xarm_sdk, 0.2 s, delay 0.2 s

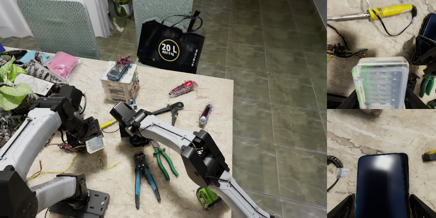R 324 198 23, 48 20 -85, 38 -92 0, 87. L 189 314 117, 18 -15 -97, 55 -80 23, 63. Camera -104 -17 778, 59 13 -80, 21 -98 0
right.set_servo_cartesian([324.0, 198.3, 23.4, -180.0, -31.6, 22.4])
right.set_gripper_position(780)
left.set_servo_cartesian([188.7, 314.4, 117.3, 166.9, -3.4, 35.4])
left.set_gripper_position(569)

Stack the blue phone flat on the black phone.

right.set_servo_cartesian([323.1, 198.0, 50.5, -179.7, -31.4, 22.1])
right.set_gripper_position(790)
left.set_servo_cartesian([188.7, 314.4, 117.3, 166.9, -3.4, 35.3])
left.set_gripper_position(207)
